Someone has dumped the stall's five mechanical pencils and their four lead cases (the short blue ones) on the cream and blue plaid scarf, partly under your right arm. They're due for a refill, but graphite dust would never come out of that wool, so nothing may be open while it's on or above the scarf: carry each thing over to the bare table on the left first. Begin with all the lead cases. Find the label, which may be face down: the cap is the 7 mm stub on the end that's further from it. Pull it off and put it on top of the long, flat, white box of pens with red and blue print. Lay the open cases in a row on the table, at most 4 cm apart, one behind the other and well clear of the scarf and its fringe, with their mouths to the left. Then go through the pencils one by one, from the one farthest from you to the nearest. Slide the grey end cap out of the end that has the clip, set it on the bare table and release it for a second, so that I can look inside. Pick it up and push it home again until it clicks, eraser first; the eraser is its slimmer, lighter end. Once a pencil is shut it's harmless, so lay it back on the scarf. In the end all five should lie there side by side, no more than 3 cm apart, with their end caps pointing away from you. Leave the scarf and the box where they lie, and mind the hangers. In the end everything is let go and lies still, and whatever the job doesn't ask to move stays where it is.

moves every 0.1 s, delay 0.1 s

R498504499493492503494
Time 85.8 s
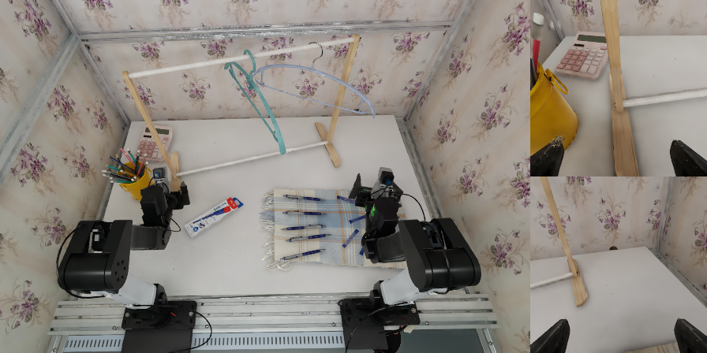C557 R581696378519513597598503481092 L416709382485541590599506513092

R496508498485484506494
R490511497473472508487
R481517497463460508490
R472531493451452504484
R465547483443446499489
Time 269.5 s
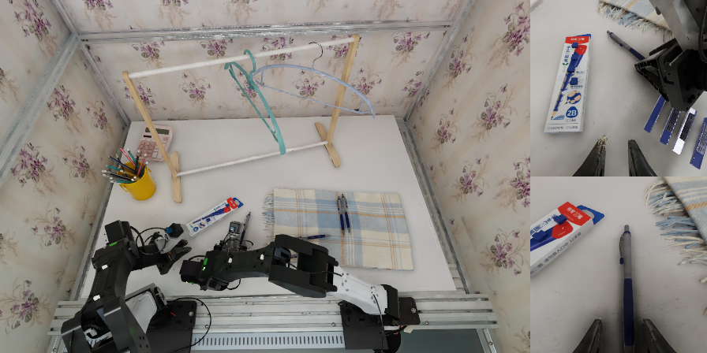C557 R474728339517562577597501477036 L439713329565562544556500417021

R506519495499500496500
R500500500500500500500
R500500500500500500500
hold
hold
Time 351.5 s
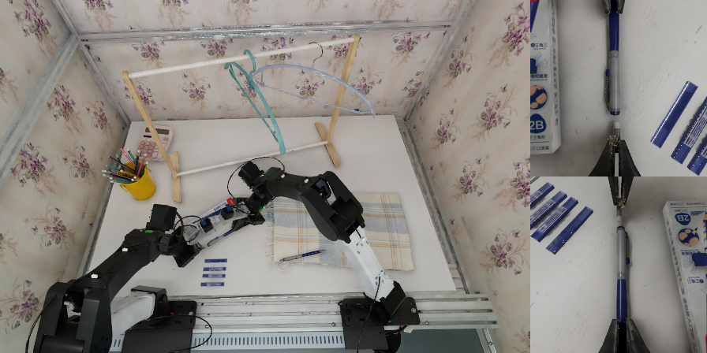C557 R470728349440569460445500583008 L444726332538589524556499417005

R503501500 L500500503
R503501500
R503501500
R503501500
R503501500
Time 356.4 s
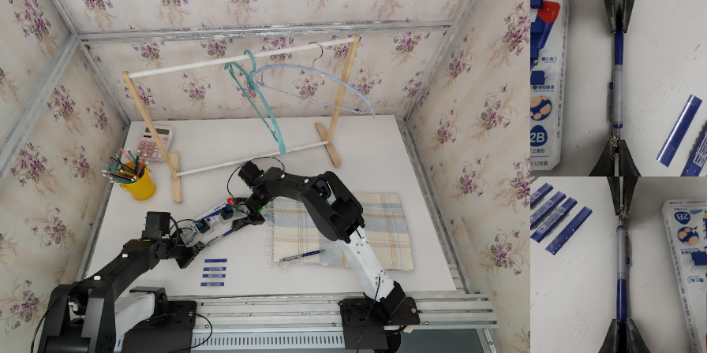C557 R470728349440569460445501584008 L446727334551579534557499418005

R503501500 L502509493501502496500
R503501500 L502508494500502497500
R503501500 L502507495500501497500
R503501500 L503506497501501496500
R503501500 L503504499502501496500
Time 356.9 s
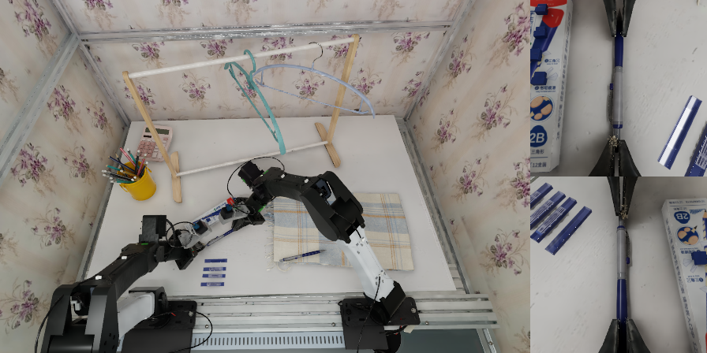C557 R470728349440569460446501584008 L446727334554576536557499418005

R503501500 L503504499501501497500
R503501500 L502504498
R503501500 L502504498
R503501500 L502504497
R503501500 L501504497
R503501500 L501504497
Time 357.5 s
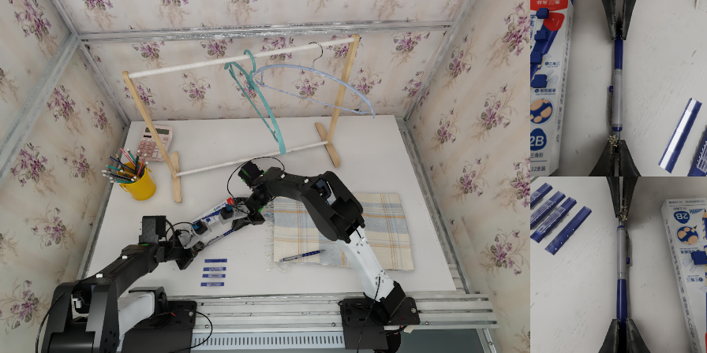C557 R470728349440569460446501584008 L447727334555575537556499417005

R503501500 L501504497
R503501500 L501504497
R503501500 L500504497
R503501500 L500504496
R503501499 L500503496
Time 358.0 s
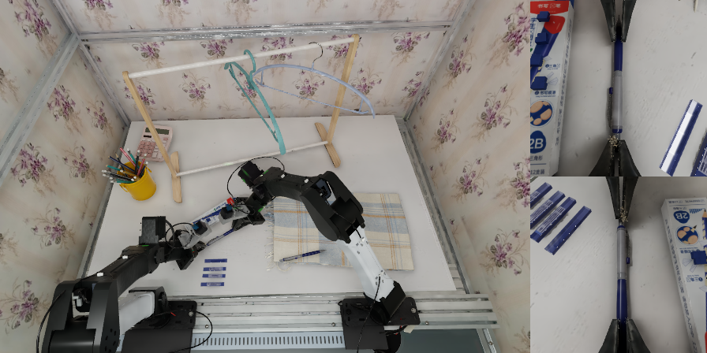C557 R470728349440570461446501584008 L447727335556573538556499417005

R503501500 L500503496
R503501500 L501503497500501498500
R503501500 L501503497501501496500
R503501499 L502502497503501495500
R503501499 L503502498503501494500
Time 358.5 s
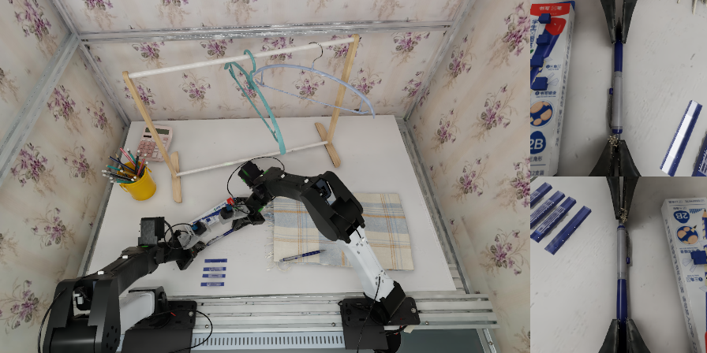C557 R470728349440570461446501584008 L447728335559571539556499417005

R503501499 L503501498503501494500
R503501500 L504501499503500494500
R503501499 L504501499503500494500
R503501500 L504501499502500494500
R503501500 L503500498500500495500
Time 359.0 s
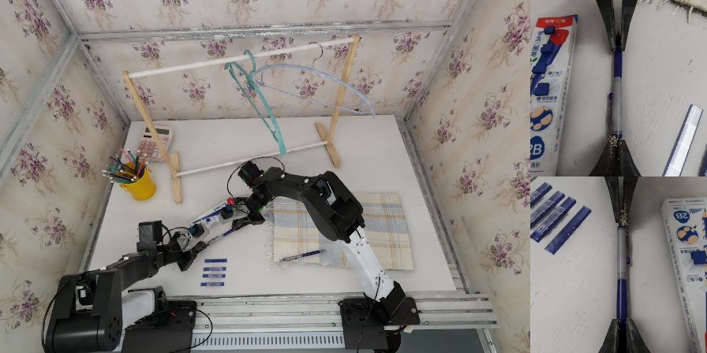C557 R470728349440570461446501584008 L448728335564564543556501417005

R503501499 L503500498499500497500
R503501499 L502500498
R503501499 L502500498
R503501499 L502500498
R503501499 L502500498
R503501499 L502500498
R503501499 L502500498
R503501499 L502500498499500499517
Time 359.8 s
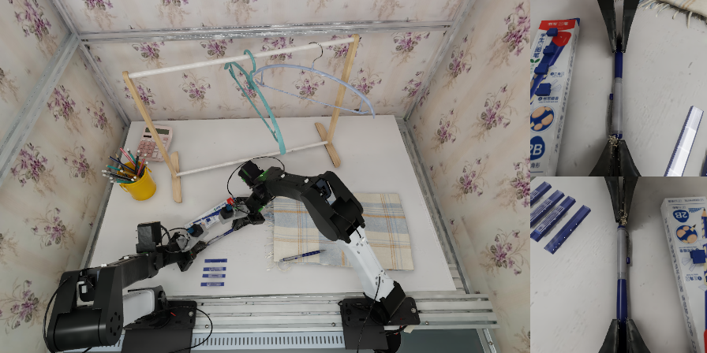C557 R470728350440570461446501584008 L448728336564563544556500417005

R503501499 L502500498499500499517
R503501499 L501501497498501499511
R503501499 L500505493496500500500
R503501499 L499506493495500500500
R503501499 L499506493496500501500
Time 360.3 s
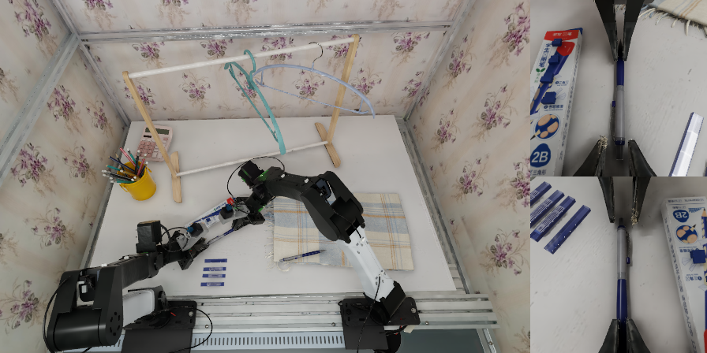C557 R470728350440570461446501584008 L449726337566561545556501417021

R503501499 L493501490496500501500
R503501499 L488496488
R504489498500501499493 L483490488
R505478497500503498493 L483487487
R506467496501505498493 L491492488499503500500
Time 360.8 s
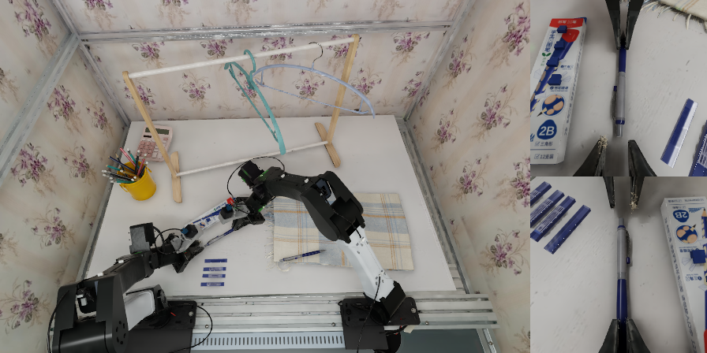C557 R470728349440570461446501584008 L443725334563562546559500419021

R507456496501507498493 L499496488499504499500
R504458497500505500493 L504499491499505499500
R500462498499503503493 L502498496500503500500
R495465498498501506493 L501497499
R494466498498501508493 L500497500
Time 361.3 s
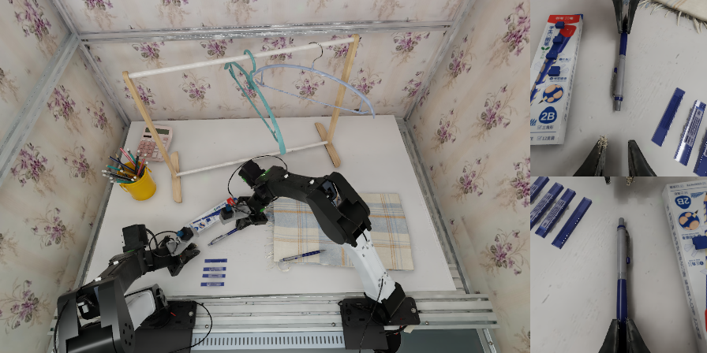C557 R473726349445577466451504587008 L443725331565563542556497417021

R494466498499500508493 L500497502
R493466498499500508493 L500497502
R492467498499499509493 L500498502
R491471499499499509493
R504477497499511509493
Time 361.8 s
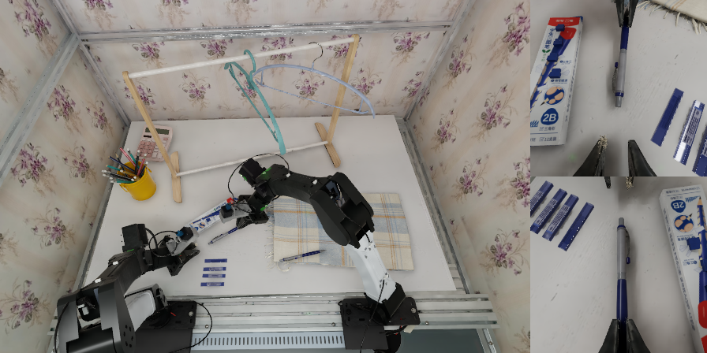C557 R474721349445577468453502588008 L443724331565563543556499417021

R517483494498523507493
R537486492499540506493
R542484502503553506493
R550483515506563507493
R553480525508568507493
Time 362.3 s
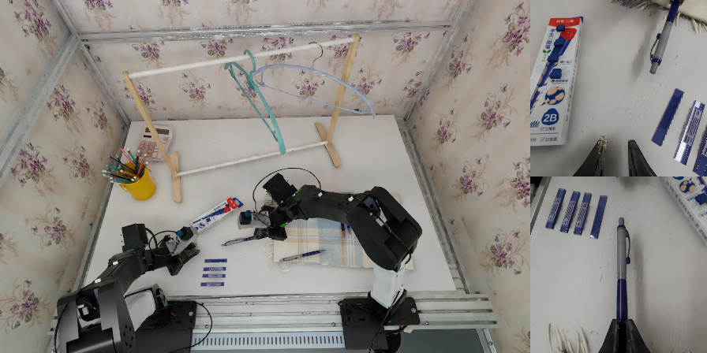C557 R494718337438578492495506600008 L443724331565563543556499417021

R562480536509569507493
R571481541508568506493
R580484541507564505493
R586488535505560504493
R591493527504554502493
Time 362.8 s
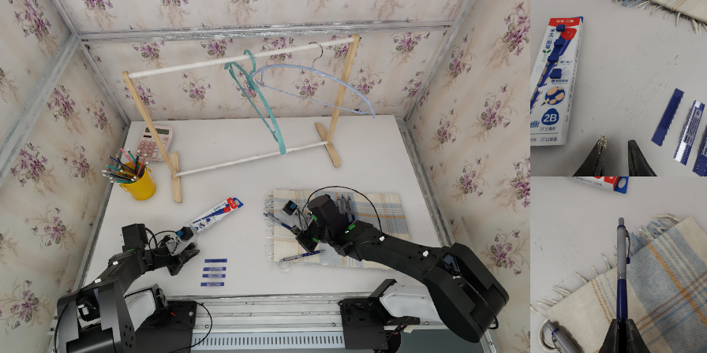C557 R523712344451574546568500573008 L443724331565563543556499417021

R594498519502549501493
R596502513500545499493
R596504508499542499493
R587510506499537498493
R578515503498533498493
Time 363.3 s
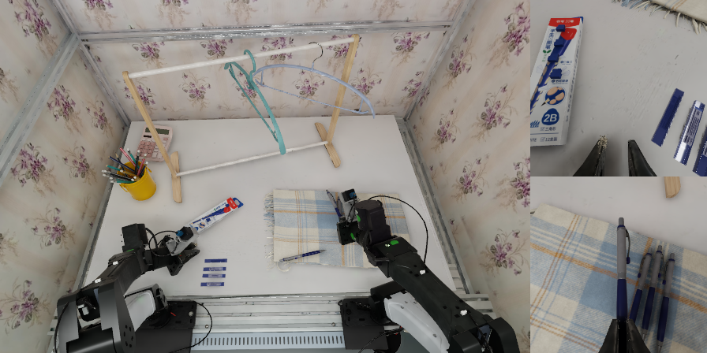C557 R562710350487571569598500518008 L443724331565563543556499417021

R547527503498520498493
R521533505500509499493
R504523508503502499493
R501506513506501499493
R501489518510500500493
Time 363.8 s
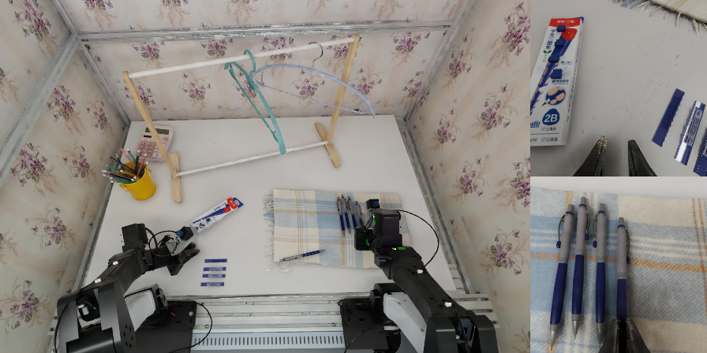C557 R573722347500577564600500501008 L442724331565563543556499417021

R501490514508500500493
R501492512506500499493
R501494510505500499493
R501495509504500499493
R501496507503500499493
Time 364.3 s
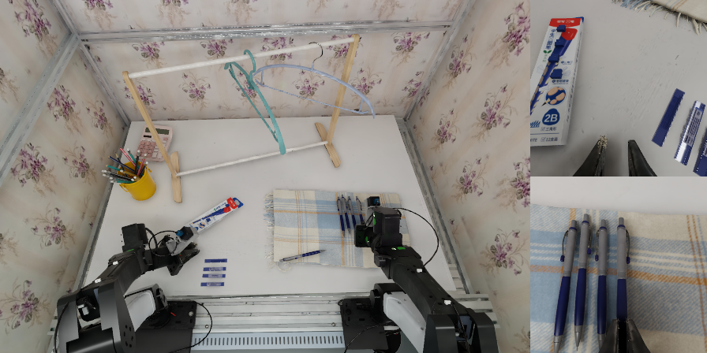C557 R573721349500574567600500501008 L442724331565563543556499417021

R501497504
R501498502
hold
hold
hold
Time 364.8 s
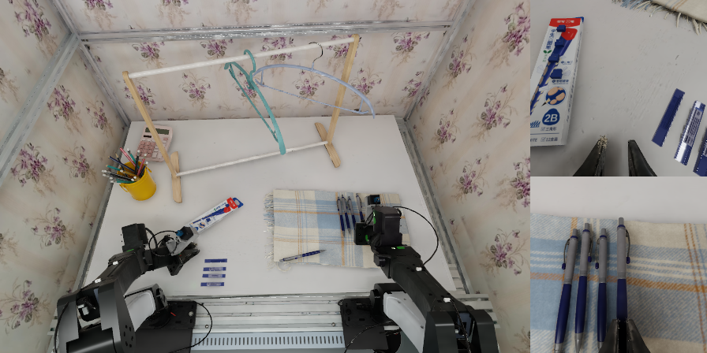C557 R573720350500573569600500500008 L442724331565563543556499417021

hold
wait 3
R499506499
R499513498
R499518497
R499519498
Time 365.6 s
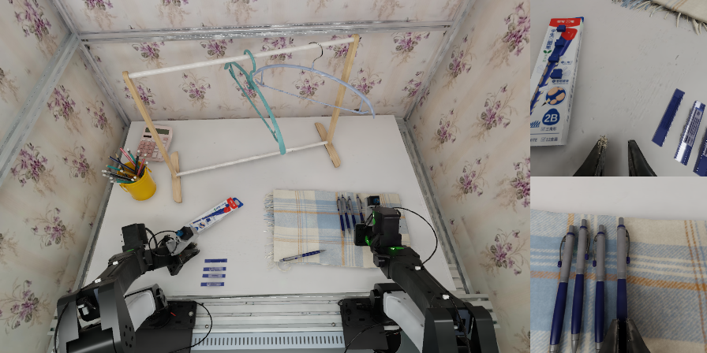C557 R574724349501574567600499500008 L442724331565563543556499417021

R499509502
R499506500
R499505498500500501514
R499504497499500501509
R499504497499500501507
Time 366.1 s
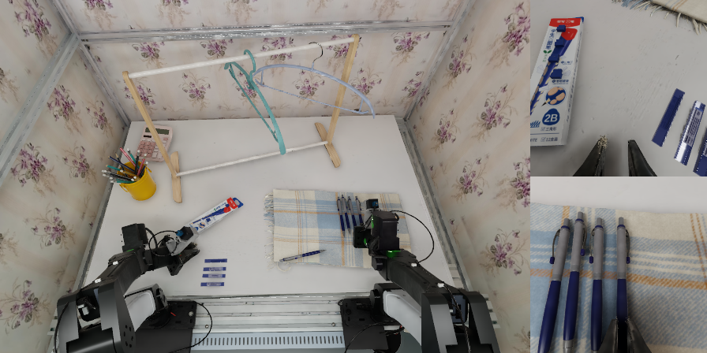C557 R574725350501572569600499500018 L442724331565563543556499417021

R499503498
R499503498
R499503498
R499503498
R499487495
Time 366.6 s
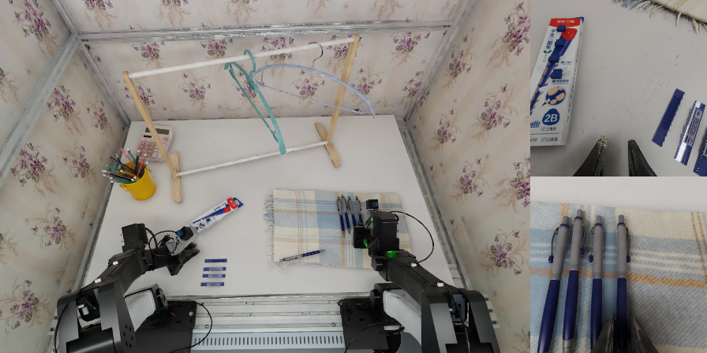C557 R574725350501572570600499500017 L442724331565563543556499417021

R499471493
R492460487500486500500
R486456484500472500500
R478471475498455500500
R467484468496442499500
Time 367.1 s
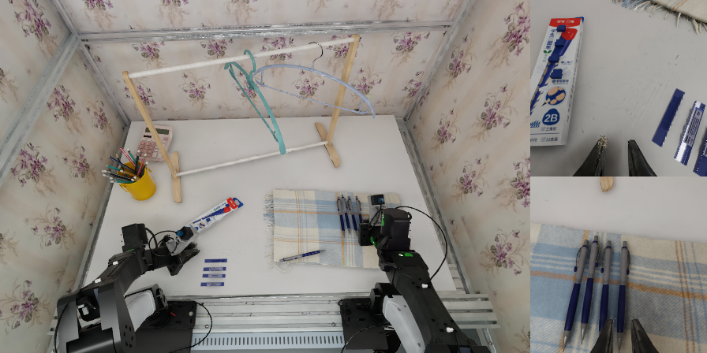C557 R574710348491567574599497514017 L442724331565563543556499417021

R455490466497431501500
R448487466501425504500
R442489467505423507500
R440492468508423509500
R438502467508425511510
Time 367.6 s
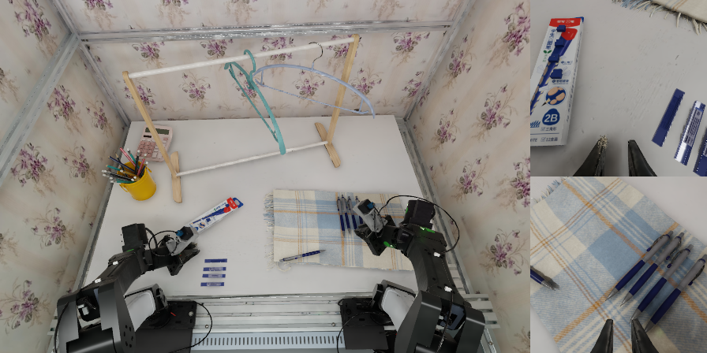C557 R561712338441572537557505582017 L442724331565563543556499417021

R438507468508427512510
R449507473507439511509
R459505477506450510500
R476496485505470509500
R486491490502484507500
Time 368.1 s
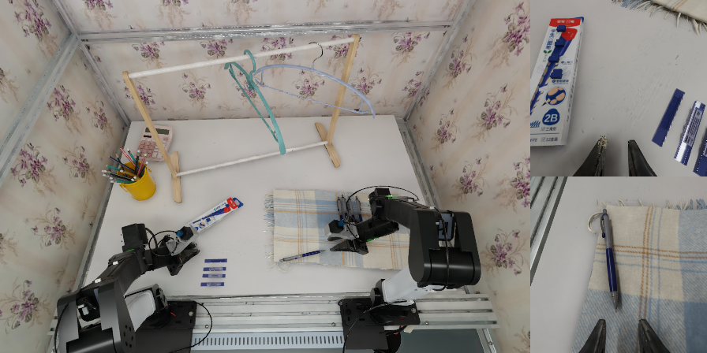C557 R543720331427566486483501599029 L442724331565563543556499417021

R494488491499494506500
R494488492497497505500
R494488493496498505500
R494488493495499505500
R495490493495500504500
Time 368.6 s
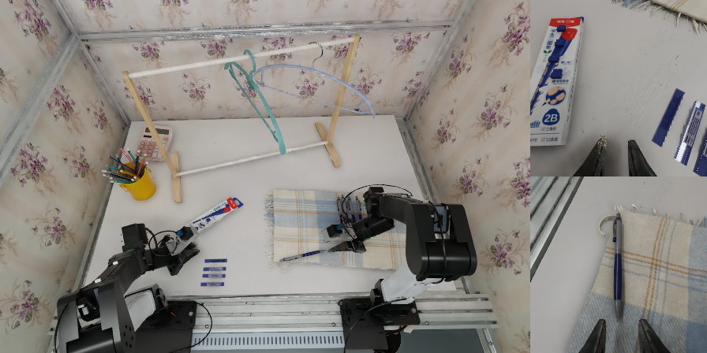C557 R542718331425565485478497597029 L442724331565563543556499417021

R497493493495500503500
R498496494496500502500
R499498496
hold
hold
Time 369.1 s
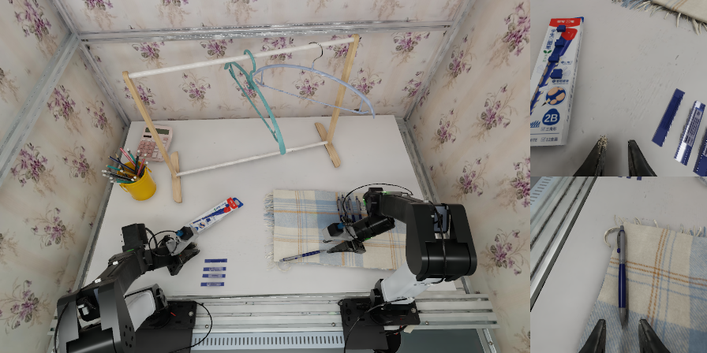C557 R541716329423562482478500597029 L442724331565563543556499417021

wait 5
R498503500
R496504499
R495505499
R495506499
R494507498
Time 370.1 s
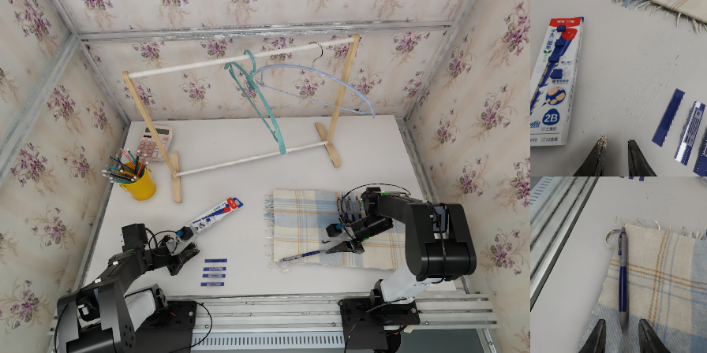C557 R540717329424562481476500597029 L442724331565563543556499417021

R494506498
R494506499
R493506500
R494505500
R493506499
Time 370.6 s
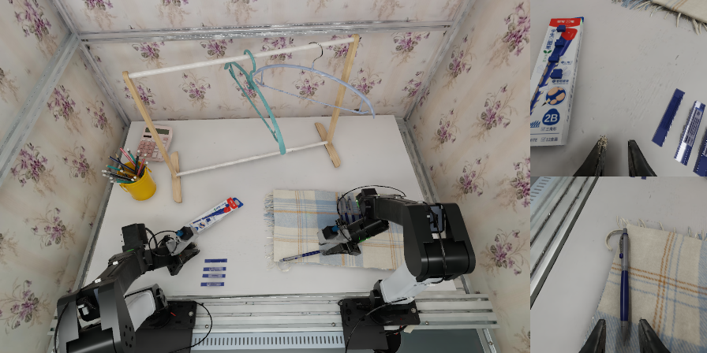C557 R537719328424562481475500597030 L442724331565563543556499417021

R493506499
R494505500
R494504501
R493504501
R493504500
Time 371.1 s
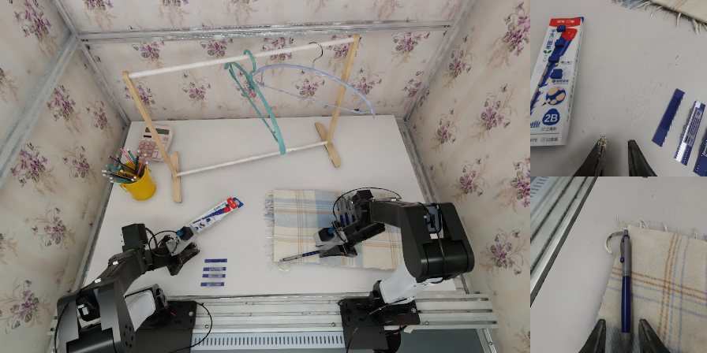C557 R535721327424562480476501597030 L442724331565563543556499417021

R493505500
R493504501
R494504501500502500500
R497505502
R499506503
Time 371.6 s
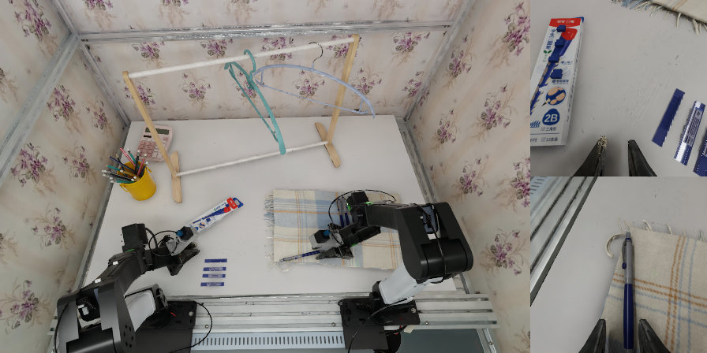C557 R533722326425563480476501597030 L442724331565563543556499417021

R501508502
R503510501
R504510501
R504510502
R504510503
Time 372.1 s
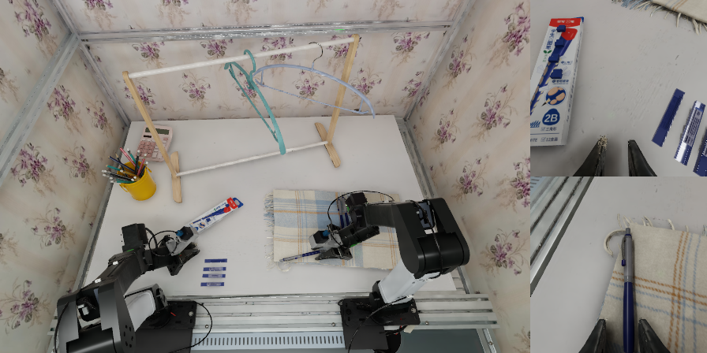C557 R533725326425562479476503597030 L442724331565563543556499417021

R505510503
R505511502
R506513502503501499500
R507514503503501499500
R500500500500500500500
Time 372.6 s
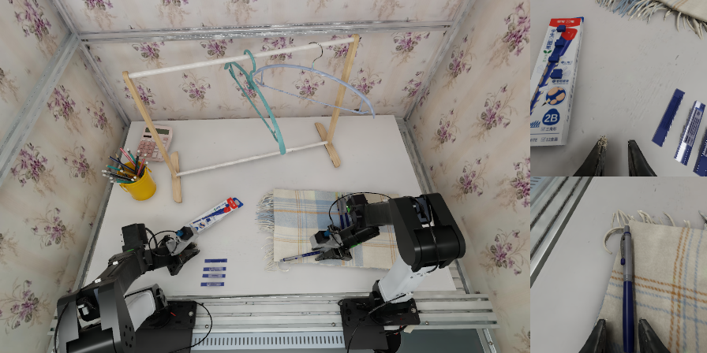C557 R533726326422559479477503597030 L442724331565563543556499417021

R500500500500500500500
hold
hold
hold
R501501501501500499471
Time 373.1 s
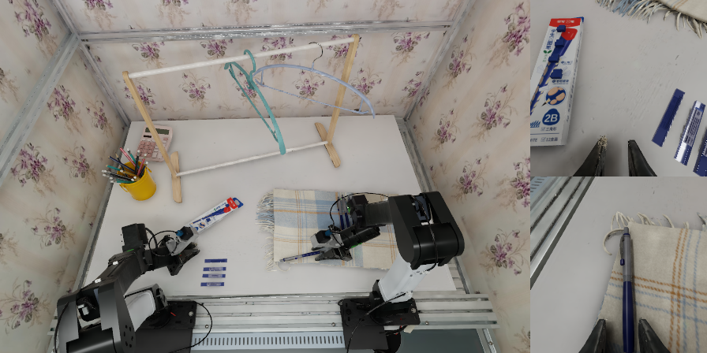C557 R533726326422558479477504597030 L442724331565563543556499417021

R501501501501500499471
R502502500501500498489
R502502499500500498493
R502502499501500498493
R502502499501500498493
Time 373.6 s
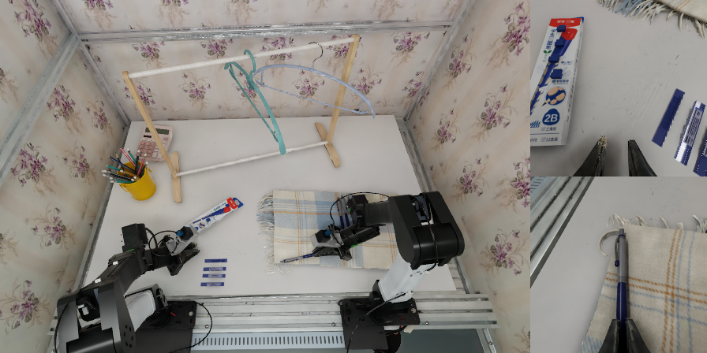C557 R533726327421558480477503597008 L442724331565563543556499417021

R501492498
R501482497
R500472496
R499467495
R498476497496501502493
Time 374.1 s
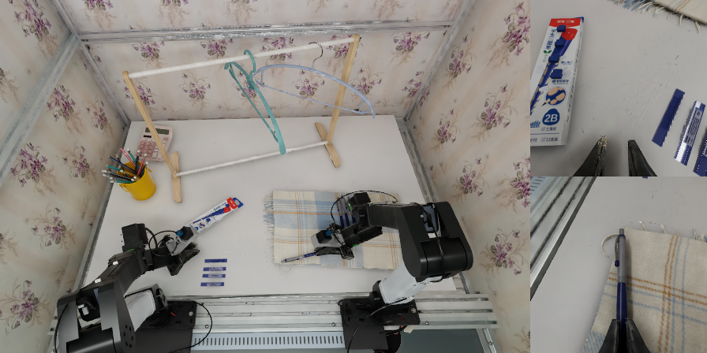C557 R534720326423561482477499597008 L442724331565563543556499417021

R498485497495501502493
R498493497495501502493
R498494499496501502493
R481493502498501502493
R465492503
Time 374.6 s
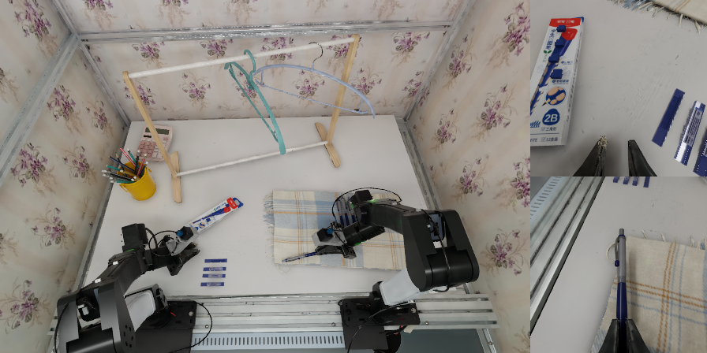C557 R533718325424561479476504597008 L442724331565563543556499417021

R441492512500498502493
R427493522501499502493
R420498538502496500493
R418501552503494499493
R420505557504492498493
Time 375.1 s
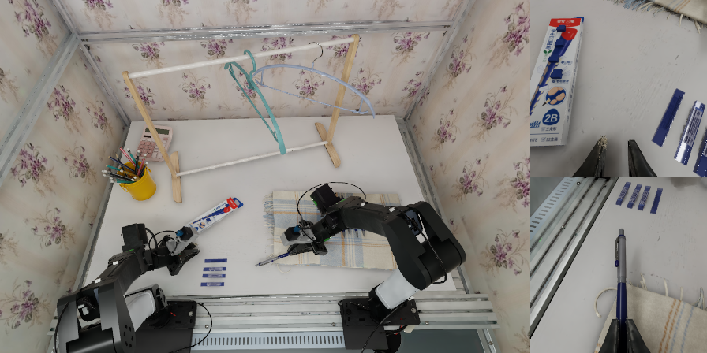C557 R507717329429564469464506593008 L442724331565563543556499417021

R422507553505489497493
R428508544505487496493
R432510538503486495493
R449517522502488495493
R464523507500491496493
